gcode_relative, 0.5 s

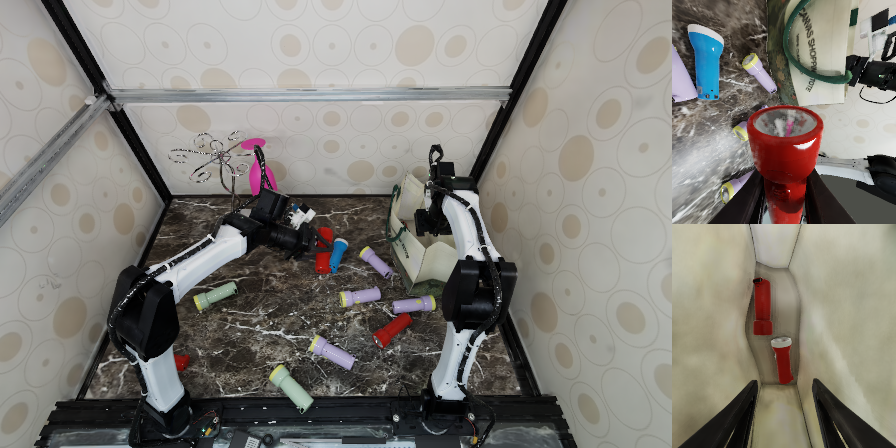R 435 -345 176, 27 -10 -96, -1 -100 10, 58. L 350 -40 206, 4 -84 -54, -11 -54 83, 35. Camera -120 -59 878, 64 -2 -77, -1 -100 1

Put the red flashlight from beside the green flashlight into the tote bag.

T1 G91 G1 X-3.9 Y5.1 Z36.1 A1.8 B-1.2 C-1.3 S56.6
T2 G91 G1 X15.1 Y-14.1 Z14.5 A-6.2 B0.1 C0.3 S20.0
